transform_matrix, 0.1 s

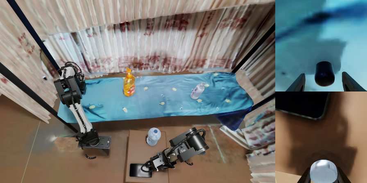R -80 -151 332, -1 2 -100, 96 27 0, 37. L 358 491 504, -2 0 -100, 0 -100 0, 56. Camera -200 33 1385, 55 1 -83, 5 -100 2
right matrix: -0.272 0.962 -0.009 -0.080 0.962 0.272 0.016 -0.151 0.018 -0.004 -1.000 0.332; gripper: 0.037
left matrix: 1.000 0.002 -0.023 0.358 0.002 -1.000 -0.002 0.491 -0.023 0.001 -1.000 0.504; gripper: 0.056

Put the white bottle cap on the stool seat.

right matrix: -0.270 0.963 -0.001 -0.079 0.963 0.270 0.000 -0.153 0.001 -0.001 -1.000 0.330; gripper: 0.000
left matrix: 1.000 -0.007 -0.016 0.361 -0.006 -1.000 0.002 0.490 -0.016 -0.002 -1.000 0.494
